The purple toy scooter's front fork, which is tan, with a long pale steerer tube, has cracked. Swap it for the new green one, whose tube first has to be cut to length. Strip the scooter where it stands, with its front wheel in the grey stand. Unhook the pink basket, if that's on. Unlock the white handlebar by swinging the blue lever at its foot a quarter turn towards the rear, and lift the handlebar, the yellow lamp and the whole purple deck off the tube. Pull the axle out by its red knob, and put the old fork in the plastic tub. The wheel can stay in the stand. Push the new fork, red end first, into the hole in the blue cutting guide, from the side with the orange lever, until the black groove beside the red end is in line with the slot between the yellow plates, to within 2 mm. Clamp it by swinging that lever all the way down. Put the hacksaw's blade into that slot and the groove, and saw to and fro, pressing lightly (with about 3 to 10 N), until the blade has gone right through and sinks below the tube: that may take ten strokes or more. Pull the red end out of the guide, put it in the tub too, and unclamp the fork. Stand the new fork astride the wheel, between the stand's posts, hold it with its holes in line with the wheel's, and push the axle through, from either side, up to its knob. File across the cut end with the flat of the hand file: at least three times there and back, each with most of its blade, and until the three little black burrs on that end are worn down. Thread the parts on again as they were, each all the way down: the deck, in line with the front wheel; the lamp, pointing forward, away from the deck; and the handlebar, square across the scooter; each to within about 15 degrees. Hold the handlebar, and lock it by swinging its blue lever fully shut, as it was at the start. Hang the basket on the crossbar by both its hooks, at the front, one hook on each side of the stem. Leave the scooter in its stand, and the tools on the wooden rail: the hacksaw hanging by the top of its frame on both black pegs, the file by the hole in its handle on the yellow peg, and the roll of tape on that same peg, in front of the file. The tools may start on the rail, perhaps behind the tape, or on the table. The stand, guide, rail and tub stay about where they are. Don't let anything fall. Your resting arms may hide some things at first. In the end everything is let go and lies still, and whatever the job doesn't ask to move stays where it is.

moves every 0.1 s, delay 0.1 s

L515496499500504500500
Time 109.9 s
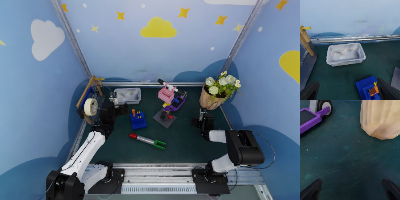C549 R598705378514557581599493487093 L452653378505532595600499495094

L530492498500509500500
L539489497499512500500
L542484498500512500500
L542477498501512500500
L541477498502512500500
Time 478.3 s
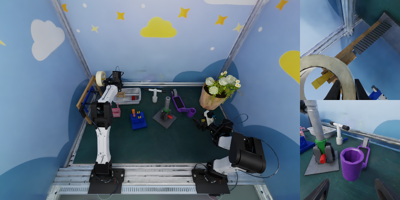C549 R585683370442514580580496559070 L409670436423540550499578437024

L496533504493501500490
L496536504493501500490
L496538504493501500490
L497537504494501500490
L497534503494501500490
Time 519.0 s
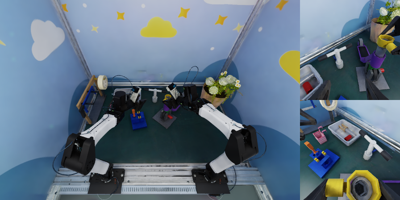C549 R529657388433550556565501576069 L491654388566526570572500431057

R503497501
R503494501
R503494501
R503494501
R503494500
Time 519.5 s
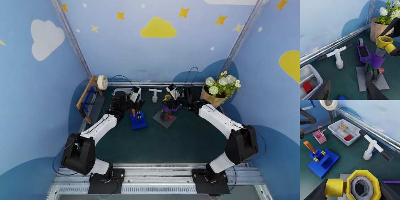C549 R529658388433549556565501576069 L491654388566526570572500431057

R502494500
R501495500
R501495499
R501495499
R501495500
R501497500
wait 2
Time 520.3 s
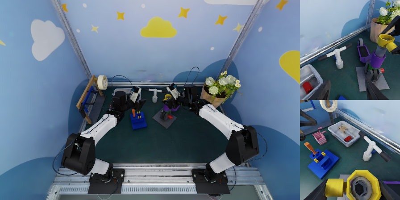C549 R530656388433548557565501576069 L491654388566526570572500431057

hold
R500509500
R500517500
R500523500
R499523500
R499518502
R498512502
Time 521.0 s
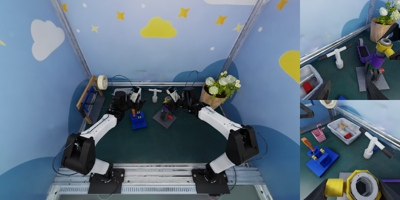C549 R530663387433548557565501576069 L491654388566526570572500431057

R498512502
R498513502
R499516502
R499516502
R499518502
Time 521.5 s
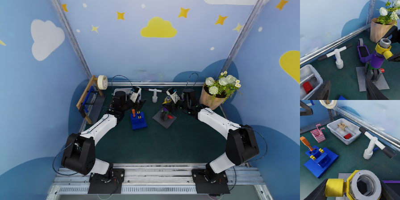C549 R530664387433547558565500576069 L491654388566526570572500431057

R499519502
R499519501
R498517502497500498500
R498515502497500498500
R498515502497500498500
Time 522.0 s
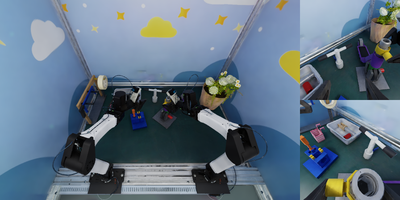C549 R530665387433546558565499576069 L491654388566526570572500431057

R499515502497500498500
R499515502497500498500
R500513502497500498500
R500509501
R500504500
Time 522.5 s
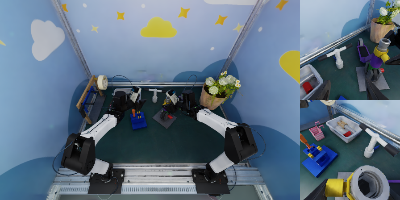C549 R530668388433548557565500576069 L491654388566526570572500431057

R500503499
R501503500
R501502500
R501502500
R501502500
R501502500
R500502499
R500502499
R501502500
R501502500
hold
R500502499499500500522
R501502500499501500522
R500501500500501500514
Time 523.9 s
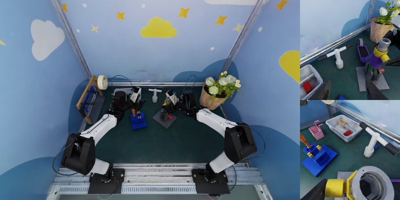C549 R530670388434549556565501576089 L491654388566526570572500431057

R500497500
R500496500
R500496500
R500496500
R499495500
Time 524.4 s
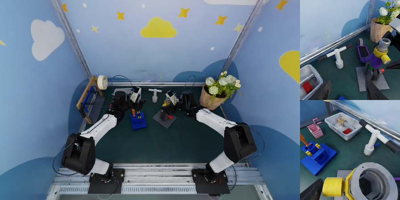C549 R530671388434550556565501576089 L491654388566526570572500431057

R499494501
R499494501
R499494500
R499495500
R500496500
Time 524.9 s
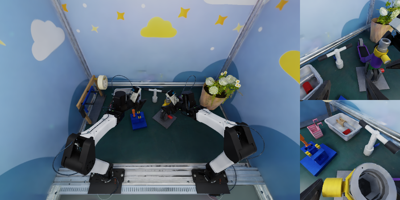C549 R530670388434549557566500576089 L491654388566526570572500431057

R500496499
R500497499
R500497499
hold
hold
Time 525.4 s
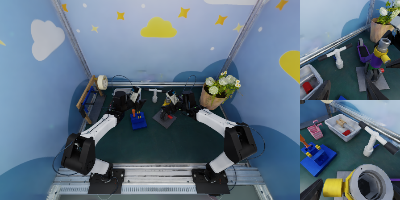C549 R530669388434548557566500575089 L491654388566526570572500431057

hold
hold
R506496494 L507509510499497501500
R512492489 L513518521499493501500
R518488484 L518525531499489501500
R514492487 L512516526500490500500
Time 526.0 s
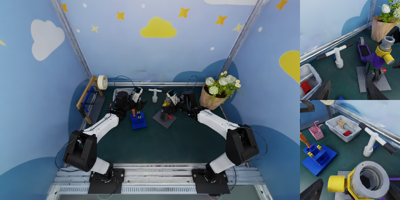C549 R533665385434546559566499575089 L496663393563532571575499434057

R514498488496499502500 L509508529502488499500
R513504487494499503500 L510502533505487498500
R516506485492499505500 L514506539505485498500
R511503488493499504500 L510507529503488498500
R507501491493500508500 L509510529502488498500
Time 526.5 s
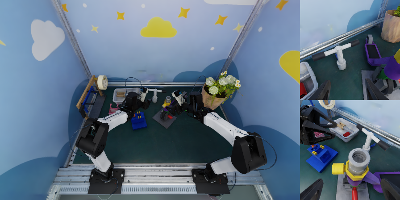C549 R539663382433545559567503574089 L502670402555533577581500442057

R505504494491500511500 L510507532504486498500
R506506495489501514500 L515510539504485498500
R505502498492501511500 L510509528503488498500
R503497499493500512500 L509513526502487498500
R503495500494500514500 L508514527503485497500
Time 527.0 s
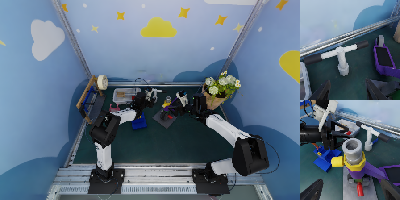C549 R541664380429542556568520571089 L507677412544532584588501453057

R505496500492501516500 L513518534504483497500
R504497500494500512500 L508516525503487498500
R503495500493500513494 L505523516503484498500
R504495501492499516494 L501525512504481497500
R505498501491500515500 L501524512505481496500
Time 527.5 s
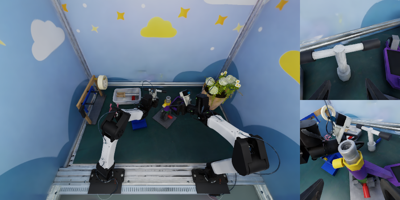C549 R543663380425535556566535566084 L511686419531530590594501467057

R506499503489499518494 L499524513504484497500
R505499504487499520494 L494519514504486497500
R507501506484498522491 L493505513505489497500
R507504507482498523494 L493498510504492497500
R507504508481496523491 L495496506503495497500
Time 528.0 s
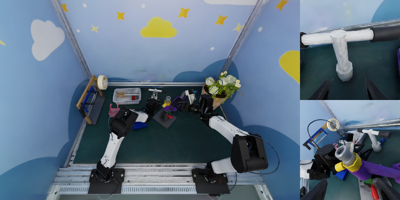C549 R547662382419523553554562556072 L512695422520528594598501479057

R506503508481495523494 L497496505503496498500
R506501510481494522491 L497498504502497498500
R506500510481494522494 L498499504502497499500
R506498512481493521492 L498501503
R506496514481492520495 L499503502
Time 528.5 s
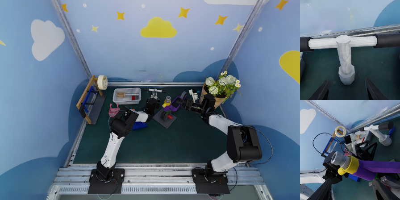C549 R550664385413513547535584541061 L512693423518525595598500481057

R506494518481491519500 L499503500
R506492519481491518500 L500502500
R506492520481490517500
R506494519481490515500
R505496516485492511500
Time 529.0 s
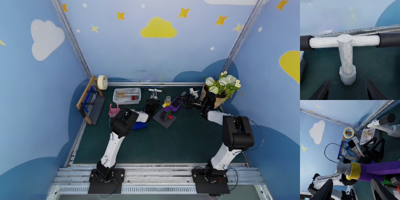C549 R553662393407503536510598518058 L511694423517525595598500482057

R504498513488493508500
R503499512490494506500
R503501513491495505500
R503503514492496504500
R504505513492496503500
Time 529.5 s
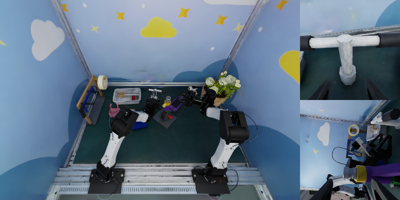C549 R553660396405499530502600507058 L512694423517525595598500482057

R504505514492497503500
R504505513493497502500
R504506510495498502500
R504507508497499501500
R504507506
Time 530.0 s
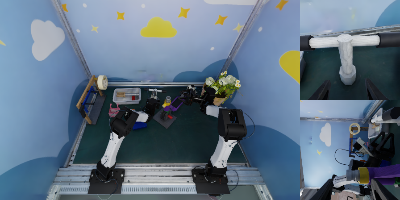C549 R553660398404499528499600501058 L512694423517525595598500482057

R504508507
R504508507
R503508507
R503507506
R502503504
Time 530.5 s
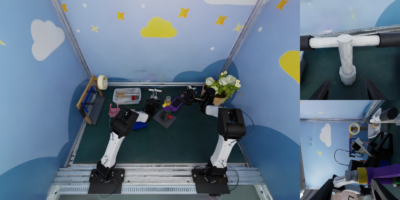C549 R554662399404499528499600500058 L512694423517525595598500482057

hold
hold
hold
hold
hold
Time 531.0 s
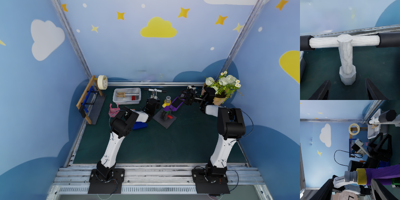C549 R554661400404499528499600500058 L512694423517525595598500482057

L501503509
L502505518
L503507523
L499510521
L498512517497500502500
L498511510497501502500
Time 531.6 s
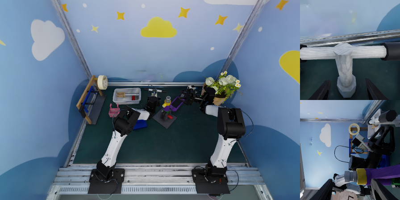C549 R554661400404499528499600501058 L513694431516523596599499484057

L499510508497501502500
L499510507497501502500
L499509509497501502500
L498509508497501502500
L498509508497501502500
